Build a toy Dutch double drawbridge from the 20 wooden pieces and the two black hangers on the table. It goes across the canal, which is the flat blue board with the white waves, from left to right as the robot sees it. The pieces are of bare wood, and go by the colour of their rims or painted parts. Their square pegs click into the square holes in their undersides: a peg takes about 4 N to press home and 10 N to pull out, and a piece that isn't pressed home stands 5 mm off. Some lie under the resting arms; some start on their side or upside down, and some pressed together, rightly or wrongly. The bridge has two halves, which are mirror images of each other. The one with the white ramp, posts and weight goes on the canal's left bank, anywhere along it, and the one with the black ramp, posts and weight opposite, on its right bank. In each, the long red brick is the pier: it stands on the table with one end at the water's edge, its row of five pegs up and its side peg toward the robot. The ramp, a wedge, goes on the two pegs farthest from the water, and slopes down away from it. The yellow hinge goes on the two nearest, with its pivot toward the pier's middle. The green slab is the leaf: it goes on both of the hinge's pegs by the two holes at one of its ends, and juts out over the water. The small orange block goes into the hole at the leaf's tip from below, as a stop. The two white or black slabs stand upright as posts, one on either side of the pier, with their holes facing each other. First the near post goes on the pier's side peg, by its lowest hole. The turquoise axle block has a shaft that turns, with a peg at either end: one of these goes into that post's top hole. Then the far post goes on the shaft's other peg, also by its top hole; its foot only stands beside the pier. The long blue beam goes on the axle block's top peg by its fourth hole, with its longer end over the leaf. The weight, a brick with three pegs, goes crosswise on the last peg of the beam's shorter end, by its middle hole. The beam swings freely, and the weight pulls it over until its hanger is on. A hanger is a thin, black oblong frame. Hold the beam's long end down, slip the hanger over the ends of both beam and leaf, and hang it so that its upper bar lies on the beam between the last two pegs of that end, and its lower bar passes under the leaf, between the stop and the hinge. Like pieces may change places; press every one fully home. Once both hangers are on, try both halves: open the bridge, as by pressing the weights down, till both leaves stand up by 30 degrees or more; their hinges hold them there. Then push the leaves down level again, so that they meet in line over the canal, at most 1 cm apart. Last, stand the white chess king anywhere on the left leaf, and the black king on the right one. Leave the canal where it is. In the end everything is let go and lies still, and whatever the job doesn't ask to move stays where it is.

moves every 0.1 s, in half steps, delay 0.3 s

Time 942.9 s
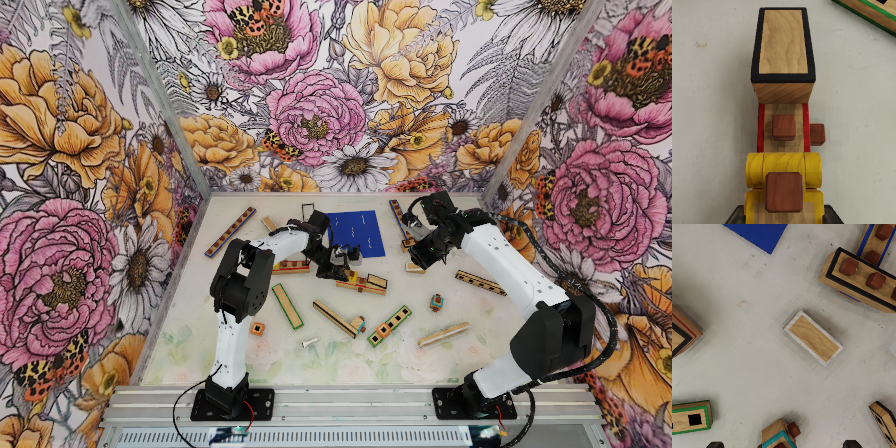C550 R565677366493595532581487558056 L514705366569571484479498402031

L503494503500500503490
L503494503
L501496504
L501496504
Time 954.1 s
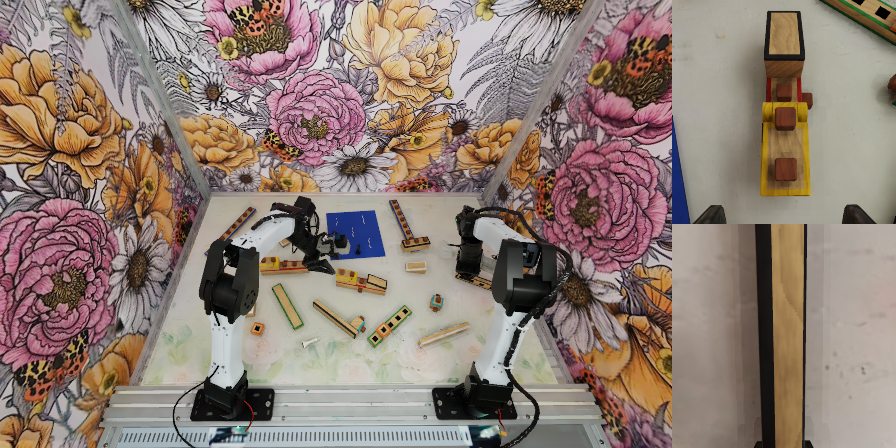C550 R612714369524596490458501409016 L504694368567573484479498402054

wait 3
R500480500 L499488501490484501500
R499462501 L499474501482468501500
R480438508506488503490 L497452503470446501500
R460418517511474506490 L497428503463430500500
R424412522518450510490 L499406507460420497500
R391402535528430514490 L497402508459416496500
R366404538535416516490 L496408507455414491500
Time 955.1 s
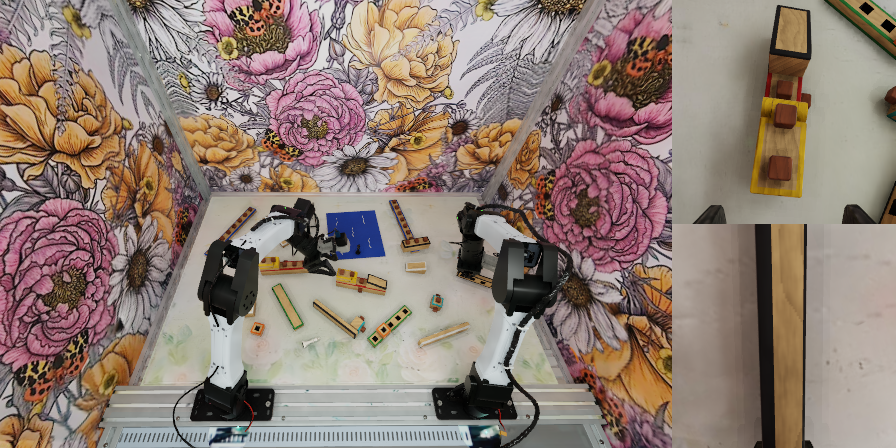C550 R612711370524596489461499408016 L503693367568572486497483401054

R360420532535410516490 L494416506449414489500
R363434526537410514490 L494420506448414484500
R364440528540410514490 L496418507448416481500
R360440526542408514490 L499418504449418477500
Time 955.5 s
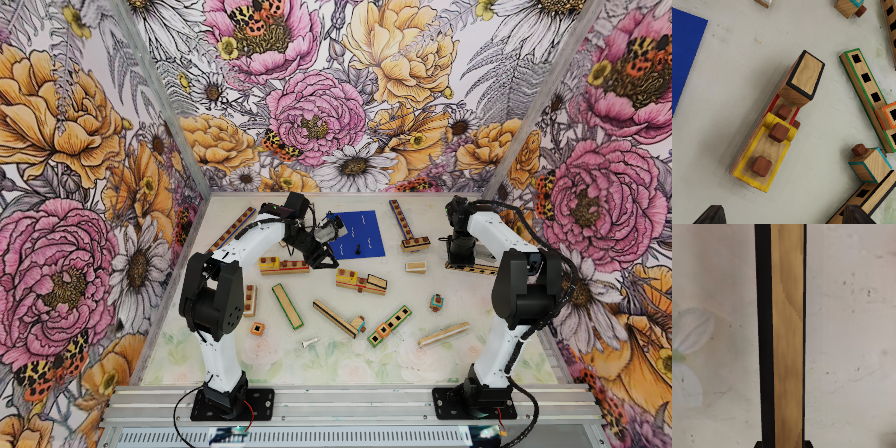C550 R595699373520598509498509400016 L503681366572570498534462414054

R357438526547406516490 L500418506449418474500
R354438524548406514490 L514440509460432477500
R351438521551406514490 L530462516469446480500
R347438517555408513490 L528476520484466487500
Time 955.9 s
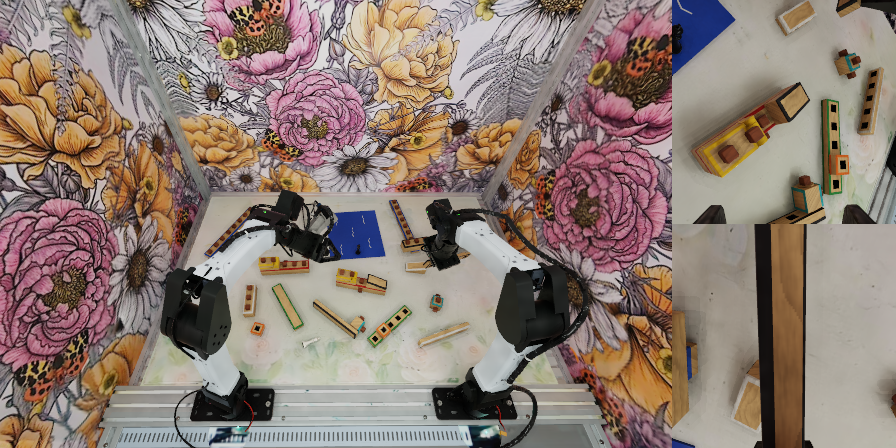C550 R576695372507596526540521411016 L502672364576565508559438448054

R346436512558408516490 L514482525496476493500
R344432505561408516490 L500480528506482497500
R344428502565408517490 L497482525508488500500
R343424492569408519490 L494484523510490501500
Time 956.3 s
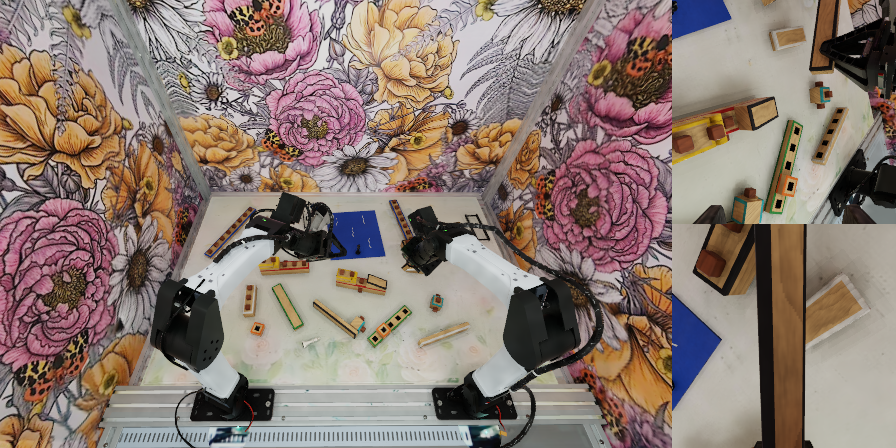C550 R557693370490591539574533442016 L506669363579561511561427470054

R343420484571408520490 L493484524511490503500
R352412478569416521490 L493484524513490501500
R360406476569422524490 L493484524513492501500
R381404477564434524490 L493484524513492501500
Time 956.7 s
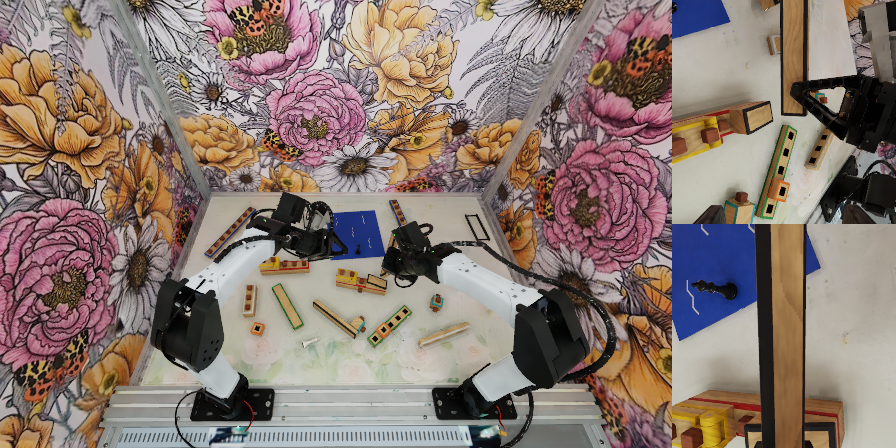C550 R538693364468583547590542487016 L507669363579560512561426472054

R398406477558442527490 L493484521513492501500
R424410491545460526490 L493484521513492501500
R445416501535474524490 L493484521511492503500
R456420507528484523490 L493486521511492503500
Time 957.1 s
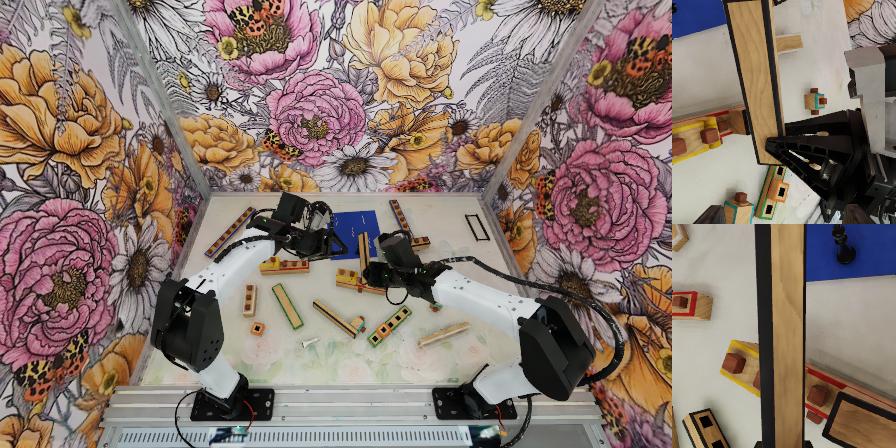C550 R524691358451573548587542525016 L507669363579560512561426472054

R462426504524488524490 L494484520511492503500
R463428503523490523490 L493484521511492503500
R465430501520490523490 L493484521513492501500
R466430503520490523490 L493484521513492501500
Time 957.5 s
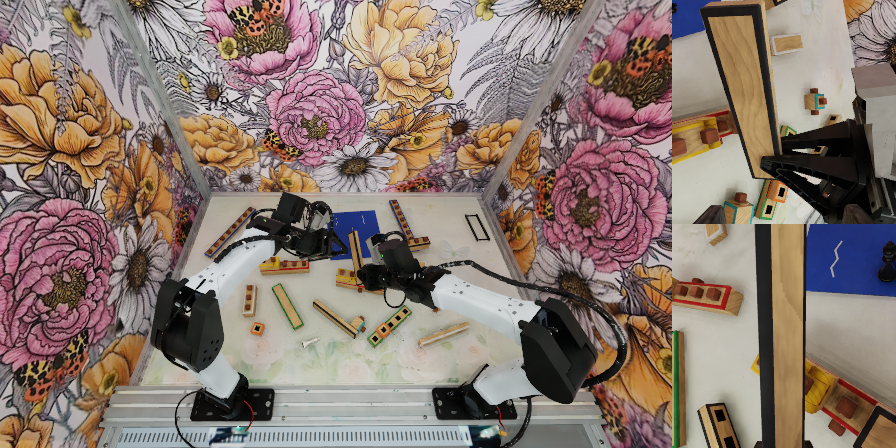C550 R521689358447569549585541534016 L507669363579560512561426472054

R466430503520490523490 L493484521513492501500
R466430503520490523490 L493486521511492503500
R466430503520490523490 L493486521511492503500
R466430503520490523490 L494486517511494503500
R466430503520490523490 L494486517511494503500
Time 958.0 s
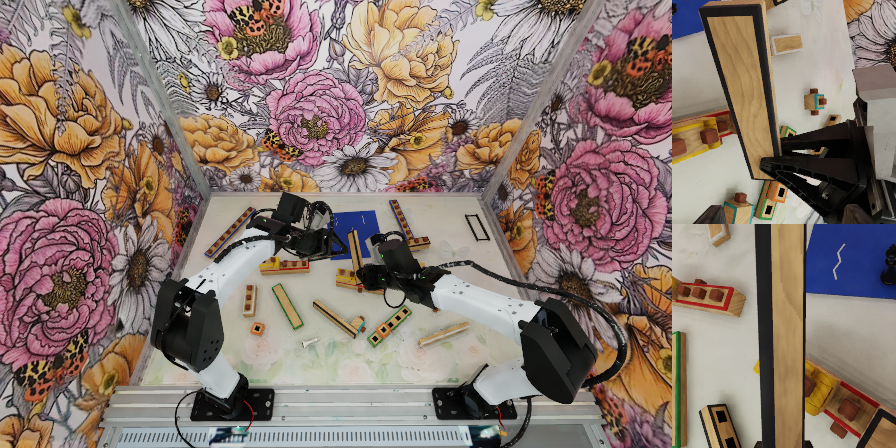C550 R521689358446569549584541534016 L507669364579560512561426472054

R466430503518490521490 L494484517511494503500
R466432503518490521490 L494484517510494501500
R470436504517492520490 L496484516510494501500
R473444504516494518490 L496484516511494500500
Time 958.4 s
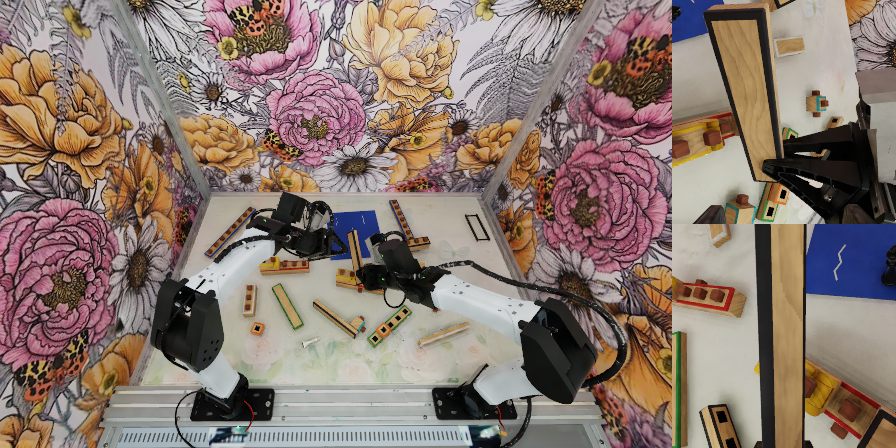C550 R520688358445568549584542535016 L506669364578561513562426473054

R473446504516494518490 L496484516511496500500
R473446504516494518490 L496484516510496501500
R473448504514494517490 L494484514510496501500
R475450503514494517490 L496486513510496501500
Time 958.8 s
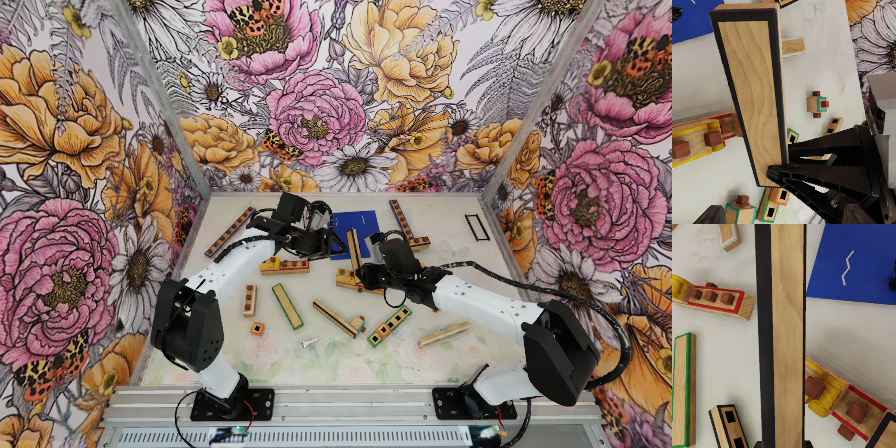C550 R520687358444566550583543536016 L506669364578560513562426472054

R475452503514494517490 L496484513510496501500
R476450504514494517490 L496484513510496501500
R476450504513494516490 L496484513510496501500
R477452503513494516490 L496484513510496501500
R477452503513494516490 L496486513510496501500
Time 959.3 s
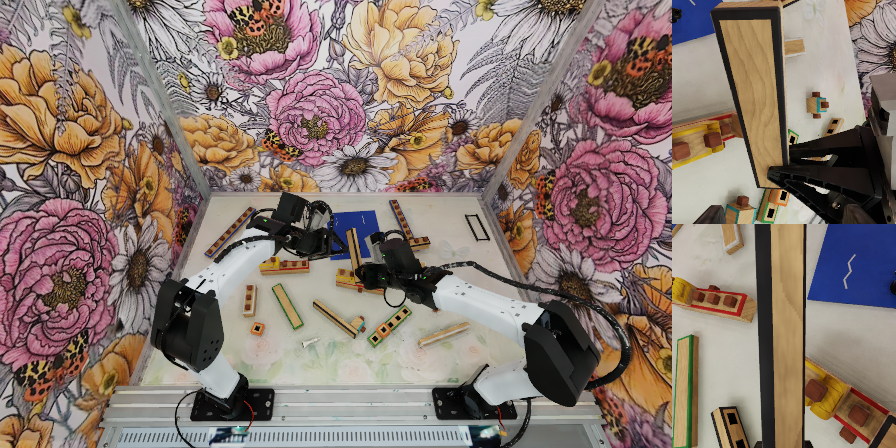C550 R520686358444566550583543537016 L506669364578560513562426472054

R477452503513494516490 L510510521504498493500
R477452503513494516490 L524532524500502486500
R477452503514494514490 L532550524494504483500
R477452503514494514490 L531554520490506484500
R479456504513496513490 L535544516493504487500
